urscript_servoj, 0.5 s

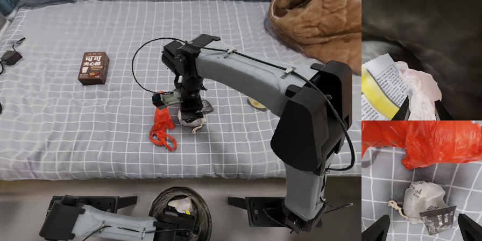R joints 40 126 108 -70 -5 -59, 322 -18 623, -3 8 -100, 99 17 -2, 92. L joints -102 202 95 33 24 0, -131 13 106, -44 -17 -88, -87 31 38, 27. Camera 57 -3 1113, 41 1 -91, 0 -100 -1
servoj([0.7058, 2.2077, 1.8792, -1.2166, -0.0825, -1.0340]) # right
rq_move(1) # right
servoj([-1.7817, 3.5221, 1.6653, 0.5731, 0.4107, 0.0028]) # left
rq_move(179) # left

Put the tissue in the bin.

rq_move(0) # right
servoj([-1.7862, 3.5494, 1.6916, 0.5656, 0.4009, 0.0048]) # left
rq_move(193) # left
